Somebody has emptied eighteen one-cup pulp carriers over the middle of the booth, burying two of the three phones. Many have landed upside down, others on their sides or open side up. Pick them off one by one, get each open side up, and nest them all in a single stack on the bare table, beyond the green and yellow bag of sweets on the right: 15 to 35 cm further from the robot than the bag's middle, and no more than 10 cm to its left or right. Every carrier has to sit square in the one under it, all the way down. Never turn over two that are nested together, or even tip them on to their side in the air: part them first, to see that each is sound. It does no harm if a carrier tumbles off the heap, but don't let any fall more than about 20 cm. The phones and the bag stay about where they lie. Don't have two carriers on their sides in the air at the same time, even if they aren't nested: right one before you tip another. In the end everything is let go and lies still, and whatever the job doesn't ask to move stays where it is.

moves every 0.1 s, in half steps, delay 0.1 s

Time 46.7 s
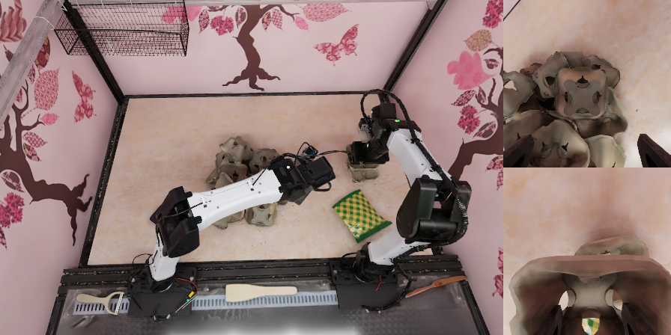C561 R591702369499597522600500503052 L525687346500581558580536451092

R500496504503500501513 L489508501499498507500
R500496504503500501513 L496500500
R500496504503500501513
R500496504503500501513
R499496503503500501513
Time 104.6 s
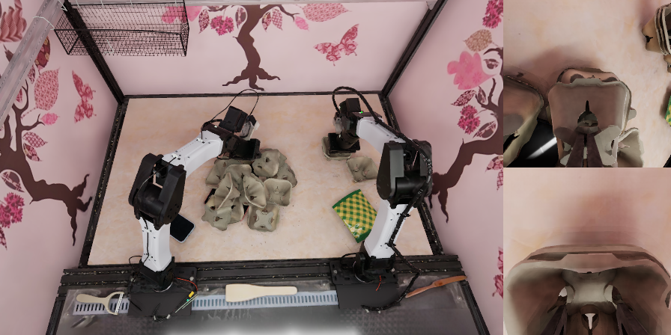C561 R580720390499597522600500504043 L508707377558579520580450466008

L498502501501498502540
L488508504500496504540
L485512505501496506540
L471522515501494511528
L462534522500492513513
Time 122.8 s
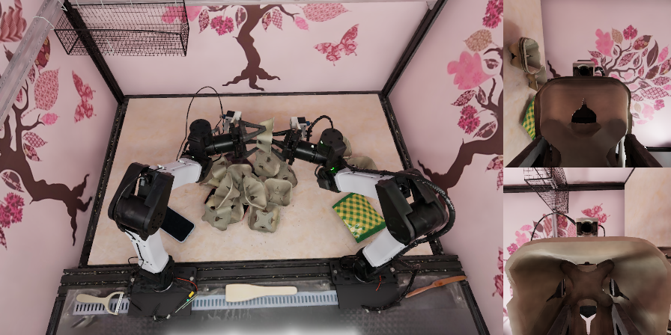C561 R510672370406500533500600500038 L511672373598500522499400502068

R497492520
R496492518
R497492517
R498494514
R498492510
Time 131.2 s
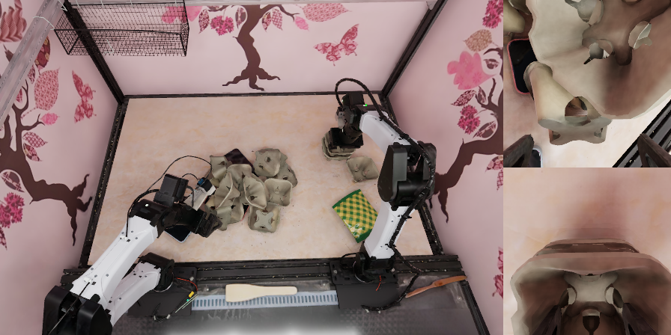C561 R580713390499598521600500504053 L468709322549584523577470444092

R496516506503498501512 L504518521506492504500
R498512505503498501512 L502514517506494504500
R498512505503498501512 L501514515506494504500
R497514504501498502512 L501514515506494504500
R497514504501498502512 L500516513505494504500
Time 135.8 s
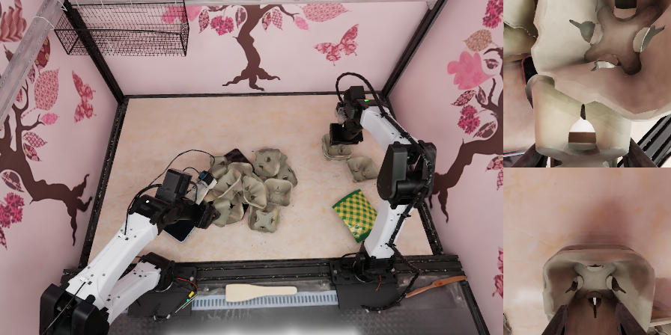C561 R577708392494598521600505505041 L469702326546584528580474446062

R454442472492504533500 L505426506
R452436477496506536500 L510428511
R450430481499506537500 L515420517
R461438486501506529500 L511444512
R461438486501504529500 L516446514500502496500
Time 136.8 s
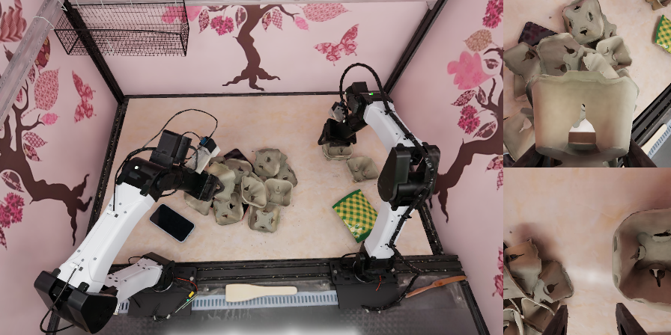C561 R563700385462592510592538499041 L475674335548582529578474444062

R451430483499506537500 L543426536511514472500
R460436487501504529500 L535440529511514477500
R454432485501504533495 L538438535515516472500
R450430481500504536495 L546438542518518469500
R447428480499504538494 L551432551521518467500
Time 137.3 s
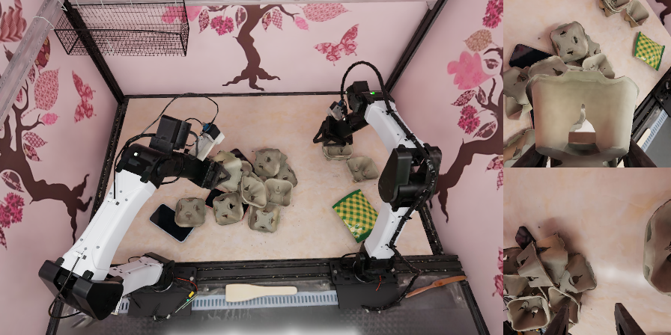C561 R557695383448585508585552494038 L480666340558576528572467440062

R443426475497504542494 L559428562526522462500
R435430470494502546494 L561428567528522459500
R440440470494502541500 L555436559527522461500
R433436469494502546500 L559442562530522458500
R429430471494502550500 L563442567533524454500
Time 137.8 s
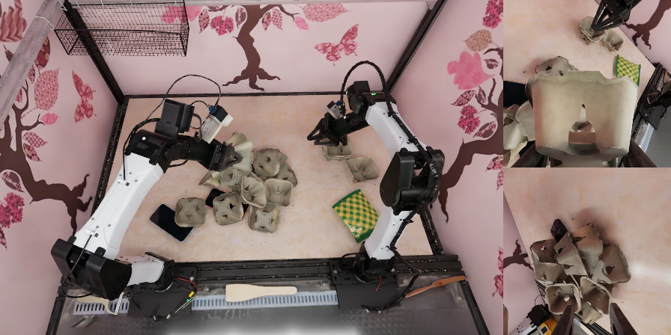C561 R549688380432573506572568488030 L489659350573563527561459432062

R441434476497502542500 L551448555529520460500
R438428475499502546500 L551468557529522460500
R433424474496502549500 L551482557529522456500
R426424470494502555500 L554502558530524453500
R424424474495502556500 L550512558530524453500
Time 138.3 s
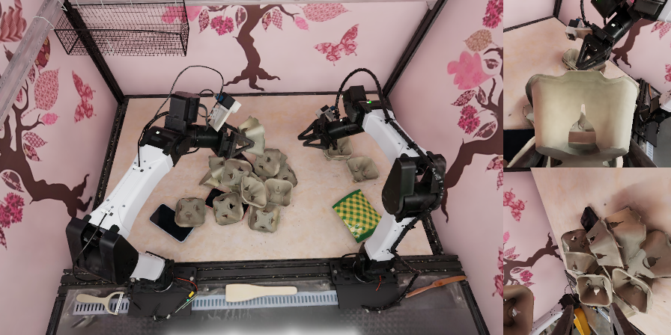C561 R538682375417555505554582480030 L499657360586544525545457422062

R438440480498500548500 L543512550533524454500
R453454488503500541500 L537506542535522455500
R471458497508500529500 L530508532537522459500
R481458498510498520500 L524512526538520460500
R487452500512496514500 L515514517535518464500
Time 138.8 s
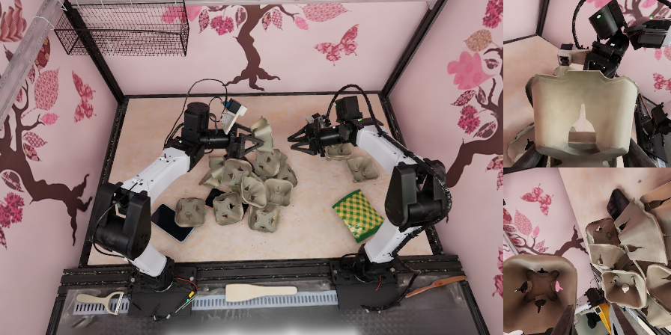C561 R530681372408538505535590472030 L507670370595523519528454416061

R488454495513496512500 L509512509534516469500
R490458494512494510500 L504502503529514474500
R491460491512494510500 L499488498528512479500
R493466490510496506500 L495488496525508483500
R495478496507498505500 L494494492520506487500
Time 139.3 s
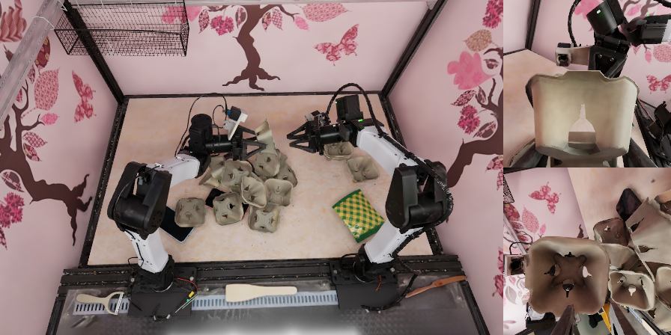C561 R529677373406534505531592475030 L510677373599508515517459411061

R497490499 L492502493516506492500
L493508495512506494500
R500508500 L493510495512504494500
R500510500 L493512495511504495500
R502510499 L492514493511504495500
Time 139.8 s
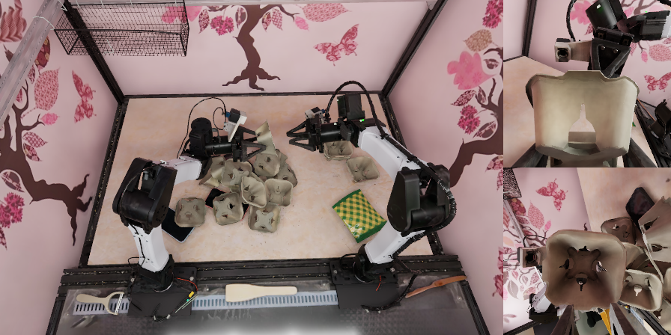C561 R528674372405531506529593479030 L510679373599504513514462409061

R502510499 L492508493511504495500
R500508500 L490502494509502495500
R500506500 L490498494509502495500
R501504502 L490496494510502497500
R501504502 L490498494508502498500
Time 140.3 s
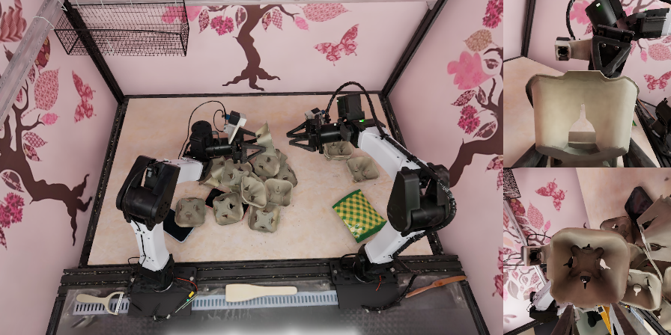C561 R528674372405531506529593478030 L510681373599502513513463408061

R501504502 L490500494508502498500
R501504502 L493498495506502499500
R501504502 L495496496506502499500
R501504502
R501504502
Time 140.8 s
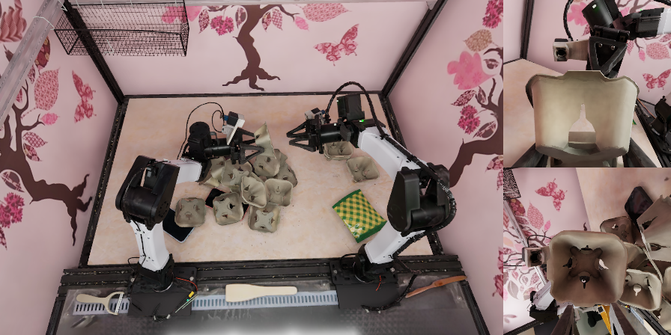C561 R528674372405531506529593478030 L509680372599501512512465407061

hold
hold
hold
hold
hold
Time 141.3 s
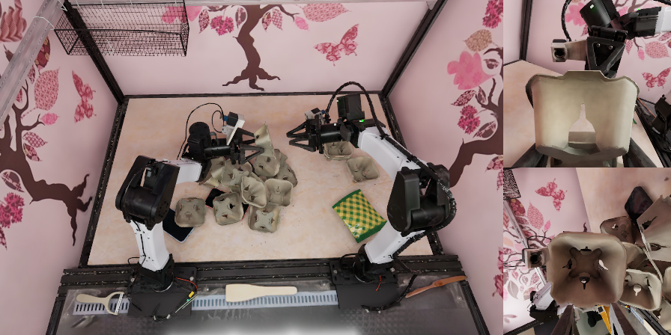C561 R528674372405531506529593478030 L509680372599501511511466407061

hold
R484498499496502500500
R467494497492504502500
R439498495488506504500
R422502497489510505500
R436496506494512505500
R444492517503512505500
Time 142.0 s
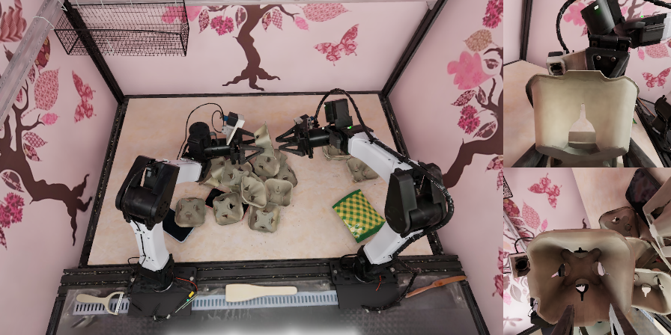C561 R519678369405531502529591470030 L509680372599501511511466407061

R451490527507512505500
R461498524508510503500
R470510520505508502500
R484508517504508500514
R495500516505508502514
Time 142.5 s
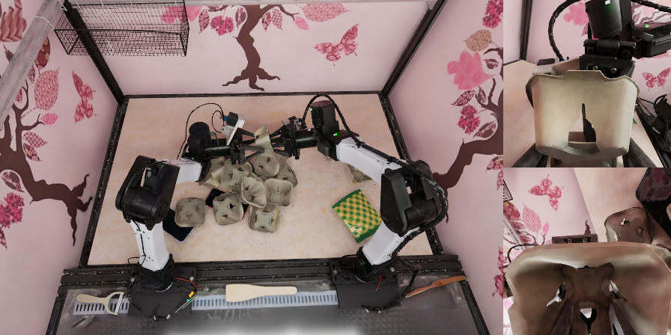C561 R510679370405530504527591468033 L509680372599501511511466407061

R497494513505506502508
R497494511505504502500
R498494510505504502500
R498494510505504502500
R497496508505502502500
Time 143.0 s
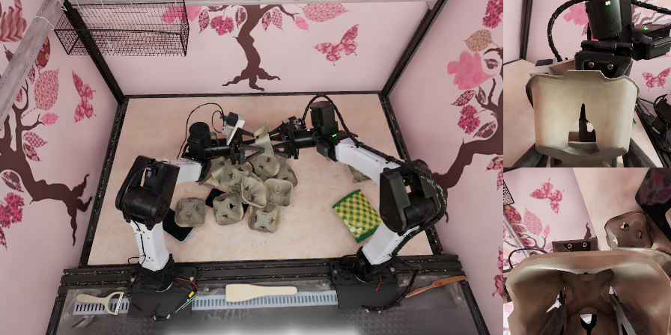C561 R510679371405530506527591468043 L509680372599501511511466407061

R498496505
R498498501502502499523
R500500500500500500523
R499500498500500500512
R499500498500500500510
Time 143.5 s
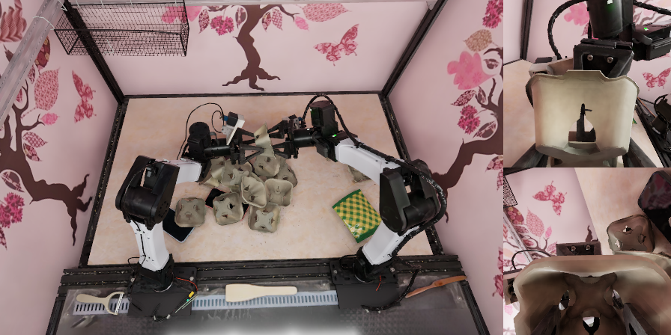C561 R510679372405529508526592470054 L509680372599501512511466407061

R499500498500500500510
R499498498500500500510
R499500498500500500510 L500498500500500500532
R500498500500500500510 L500498500500500500532
R509498500502500499510 L483500497500500500519
R520496503501500497510 L469500496
R539498507503498489510 L448486491495494503500
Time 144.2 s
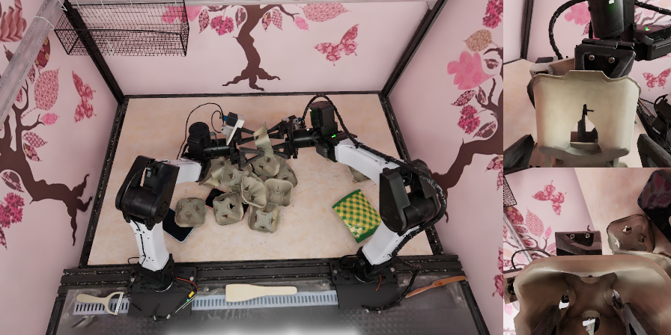C561 R509679372405530508526592470054 L508681372599502512512465407092

R557500507504496482510 L437464483493488504500
R573500510511494472510 L446436474486482507500
R578504507513492464510 L456422471481476512500
R581518501513490455510 L460436471471470517500
R588534496509490448510 L454462472462466522500
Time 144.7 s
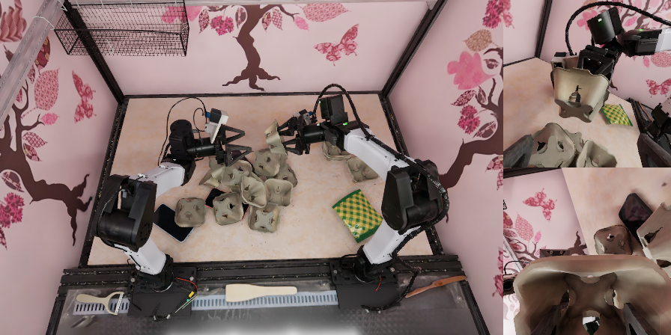C561 R520679375410542509538589476054 L497670368597506523523460411092

R593544493508490444510 L443488473455464525500
R598544490507488443510 L439498473451462527500
R598540490507488443510 L434496468452464529500
R599536492507488443510 L432488463456466532500
R601534491507488443510 L428490456456470533500
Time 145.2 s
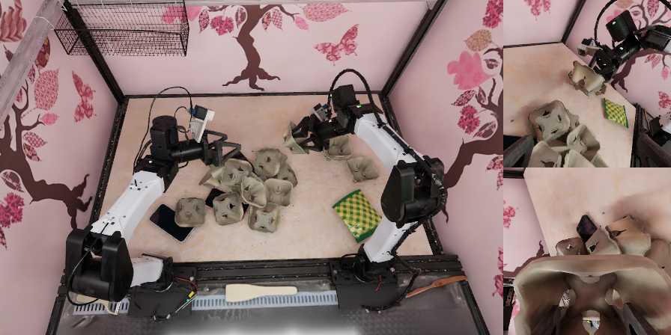C561 R536685377427567511566574485054 L486663362588526540547447430092

R602534493507490443510 L425496451455472534500
R603532495508490444510 L424502444453474535500
R602530497508490444510 L424502440451476536500
R604526501509490444510 L428498438453480535500
R603522504509490444510 L431494436453482535500
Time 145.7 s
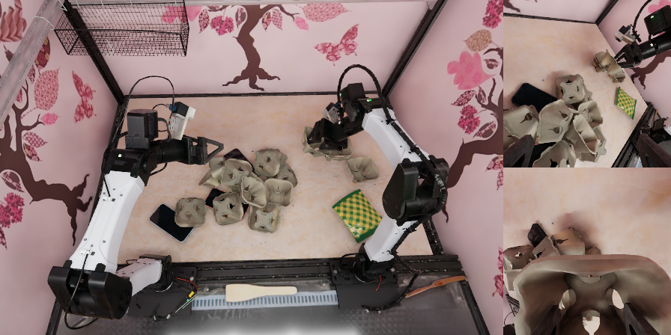C561 R553691378452587514587549494054 L472657355572551546569445454092

R603520504509492444510 L448502446458488528500
R595516501509492448510 L463512458464492521500
R580510498506494459510 L476520467471496515500
R569508494504496464510 L487516480480498510500
R560504494504496469510 L495508489489500505500
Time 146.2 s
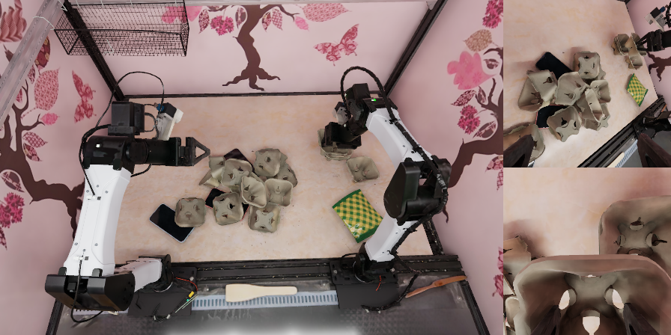C561 R567696380478596519598522501055 L463655347560569540580448470092

R554502495504496473510 L496502497495500503500
R548496493504498478510
R544494493504498482510 L500498504
R536490491503500485510 L500498504
R531488491503500487510
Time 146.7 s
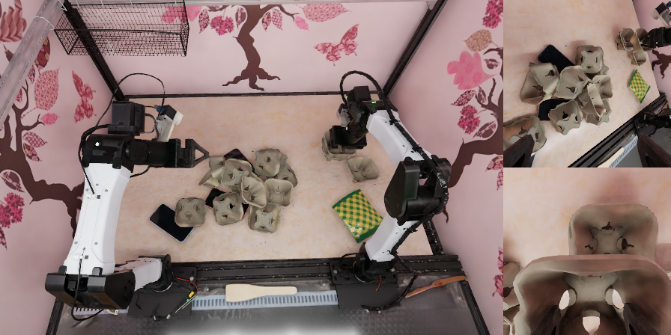C561 R575699381491597521600508504055 L463656346559571538581448472092

R529486492503500487510
R531486491504500487510
R530486489503500489510
R525486487503500492510
R520482490503502496510
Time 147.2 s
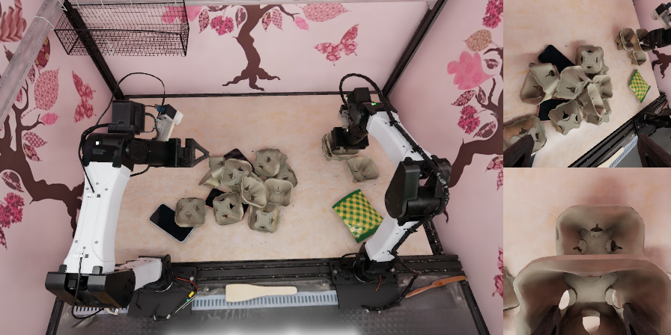C561 R577700381497597522600502505055 L463656346559571538581449472092

R515482490501502497510
R514482488501502497510
R513482486501502497510
R512484487499502498510
R507490487497500499510
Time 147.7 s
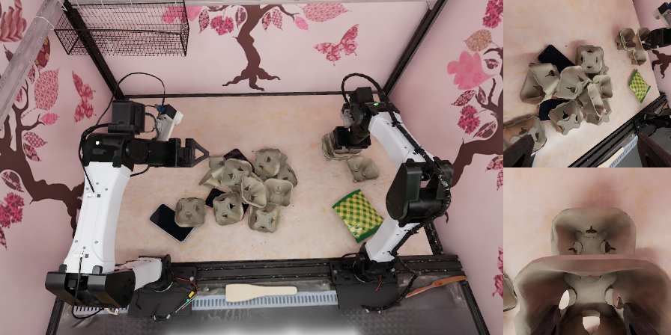C561 R579698381498597524600501505055 L463656346559571538581449472092

R502500490496500500510
R500502496497500499510
R499502498498500501510
R498502501500500500510
R498500501500500500510
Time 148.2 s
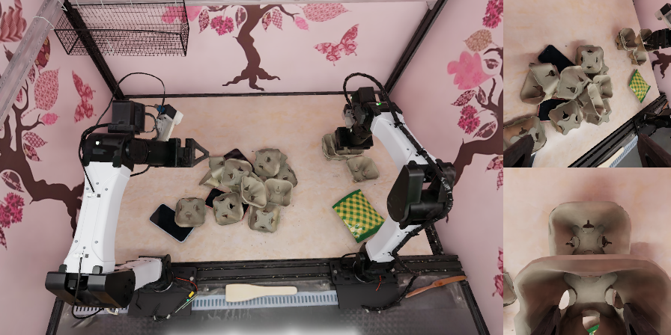C561 R580698380499597523600500505055 L463656346559571538581449472092

R499500503500500500510
R499500503500500500510
R497504517501500502510
R498510530501500502510
R497524555504500503510
R496540572502500504510
R497540564502500504510
R497544551504500503510
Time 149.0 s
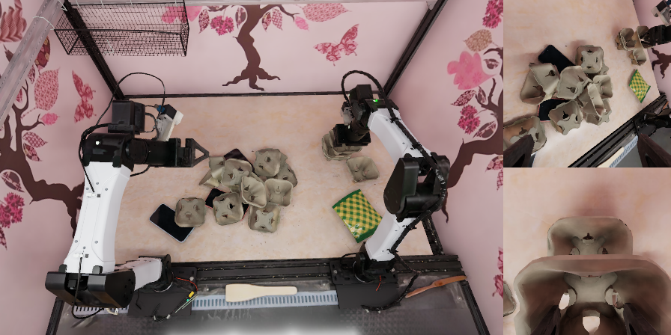C561 R580701385499597522600500505055 L463656346559571538581449472092

R497540538505500502510
R495542534506500504510
R497544524502500504510
R497550515499500503510
R498548510496500502510
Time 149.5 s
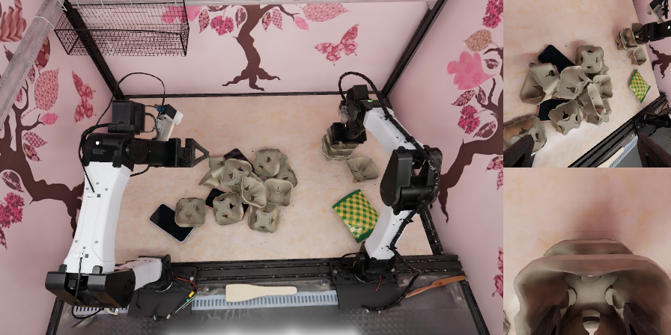C561 R580705391499597525600500504055 L463656346559571538581449472092

R497546508499500503510
R498546505499500503510
R497544504496500502510
R498540505497500504510
R497538508499500503510
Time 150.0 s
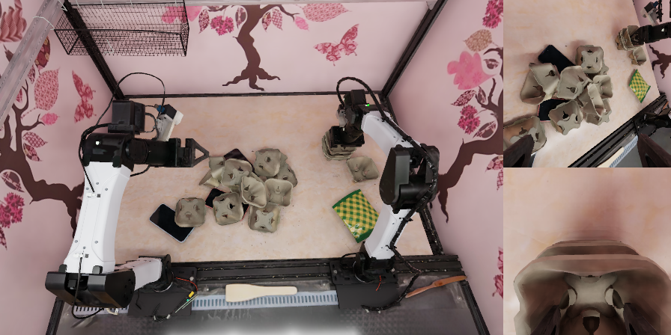C561 R580710391499597525600500504055 L463656346559571538581449472092

R498536505499500503510
R497532504496500502510
R498528505496500502510
R498526505496500502510
R497524504496500502510
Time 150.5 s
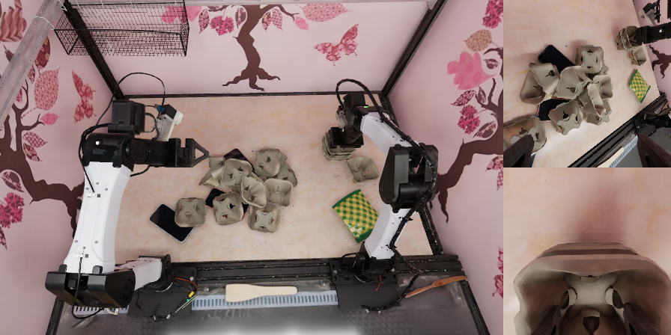C561 R580712391499597525600500504055 L463656346559571538581449472092

R498522505499500503510
R497520504499500503495
R498512501499500503495
R497508499498500501494
R497504499498500501494
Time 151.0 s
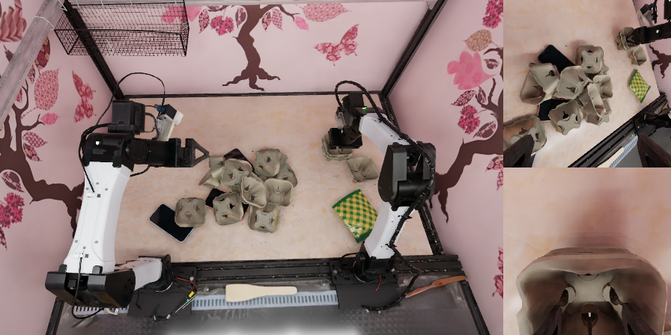C561 R580714392498597525600500504051 L463656346559571538581449472092

R499502498498500501494
R499500498498500501494
R500500500
hold
hold
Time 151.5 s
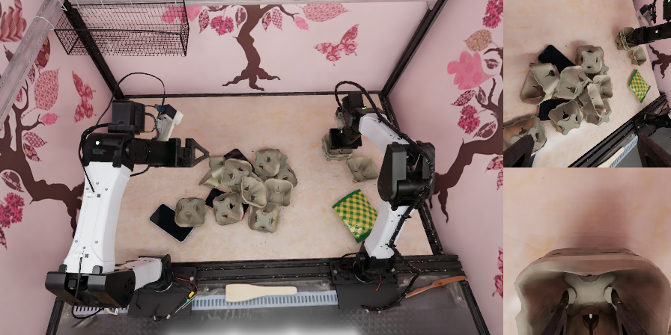C561 R579715392498597525600501504043 L463656346559571538581449472092

hold
hold
hold
hold
R499496503
R499496503
